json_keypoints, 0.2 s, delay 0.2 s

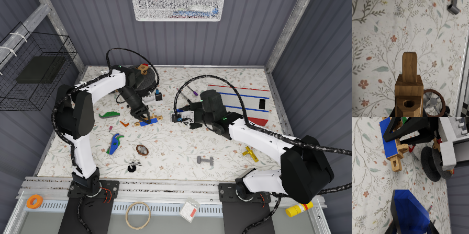R 277 -48 163, 48 70 -52, 71 3 70, 32. L 275 97 108, -32 -47 -82, -88 -18 44, 22. Camera -189 -47 818, 56 3 -83, 3 -100 -1
{"right": {"points": [219.0, -132.7, 225.9, 258.5, -49.1, 145.0, 295.6, -47.4, 181.8]}, "left": {"points": [313.3, 153.3, 206.9, 257.1, 93.3, 117.1, 293.6, 100.7, 98.8]}}

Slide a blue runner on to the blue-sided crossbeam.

{"right": {"points": [202.2, -129.9, 218.7, 258.3, -43.6, 156.2, 266.9, -38.9, 173.6]}, "left": {"points": [321.7, 137.9, 196.9, 273.8, 72.5, 107.9, 292.8, 69.1, 102.4]}}
